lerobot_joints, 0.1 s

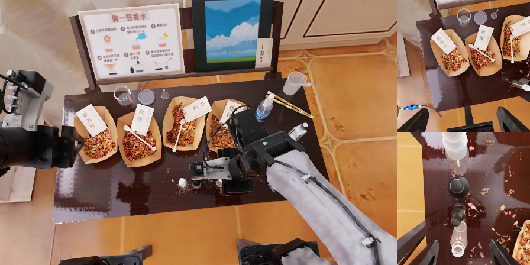R joints 19 81 50 -52 -18 -71, 214 -96 65, 0 34 -94, 100 2 0, 64. L joints 3 74 91 -83 6 10, 265 229 269, 40 -8 -91, -15 -99 2, 83. Camera 99 -27 701, 36 -2 -93, -7 -100 0
{"right_j1.pos": 18.8, "right_j2.pos": 80.7, "right_j3.pos": 50.0, "right_j4.pos": -52.2, "right_j5.pos": -17.9, "right_j6.pos": -71.3, "right_grip.pos": 69, "left_j1.pos": 2.6, "left_j2.pos": 74.1, "left_j3.pos": 90.6, "left_j4.pos": -82.6, "left_j5.pos": 6.2, "left_j6.pos": 10.2, "left_grip.pos": 91}

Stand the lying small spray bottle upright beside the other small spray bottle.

{"right_j1.pos": 7.8, "right_j2.pos": 81.0, "right_j3.pos": 62.3, "right_j4.pos": -67.6, "right_j5.pos": -12.6, "right_j6.pos": -64.0, "right_grip.pos": 70, "left_j1.pos": -9.6, "left_j2.pos": 72.1, "left_j3.pos": 81.8, "left_j4.pos": -75.2, "left_j5.pos": 8.6, "left_j6.pos": 9.6, "left_grip.pos": 72}
